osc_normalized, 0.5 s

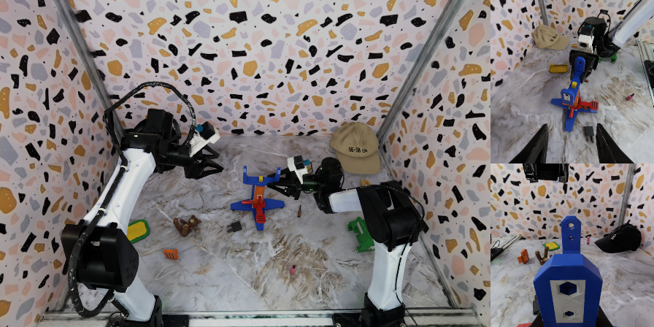R 386 -41 169, 5 100 0, 100 -5 0, 28. L 358 129 295, 22 -85 -48, -96 -26 3, 47. Camera -139 70 867, 65 -3 -76, -2 -100 3

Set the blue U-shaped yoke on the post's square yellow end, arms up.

[-0.001, -0.001, -0.015, 0.005, 0.007, 0.004, -0.04, 0.000, 0.000, 0.000, 0.000, 0.000, 0.000, -0.03]
